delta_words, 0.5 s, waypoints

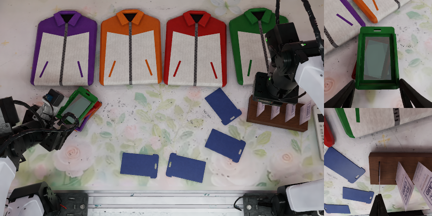R 262 773 266, 0 100 -1, 98 0 -20, 0. L -278 800 220, 37 78 51, 82 -1 -58, 66. Camera 872, -1 95 30, 100 1 0

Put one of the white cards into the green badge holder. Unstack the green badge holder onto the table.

R right 1 up 50 tipaway 0 close 1 L right 42 up 20 away 16 tipaway 1 cw 19 tipright 1 close 10
